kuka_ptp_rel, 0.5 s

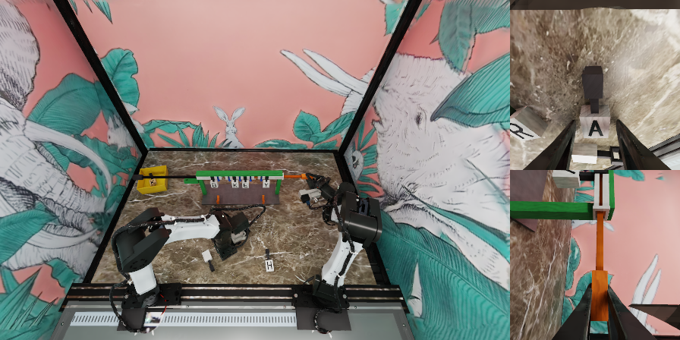R joints -17 112 41 71 -57 -90, 445 -301 160, 78 63 -1, 1 0 100, 18. L joints -60 105 60 -47 -1 1, 165 58 14, -1 3 -100, -84 -54 -1, 56. Camera -118 -55 897, 63 -1 -78, 0 -100 1

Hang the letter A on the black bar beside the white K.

R: GRIP(14.5)
L: PTP_REL {A1 -0.17, A2 0.07, A3 0.14, A4 -0.04, A5 0.06, A6 -0.06}
L: GRIP(0.0)
